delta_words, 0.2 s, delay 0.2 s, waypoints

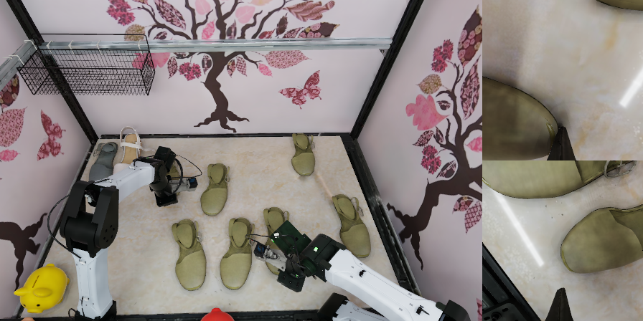R 132 810 257, -15 98 15, 42 -8 91, 0. L -254 867 532, 4 99 17, 34 14 -93, 0. Camera 884, 0 77 64, 100 -1 0

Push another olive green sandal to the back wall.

R left 4 down 27 near 25 tipnear 4 ccw 16 tipright 6 L right 0 tipaway 0 open 1
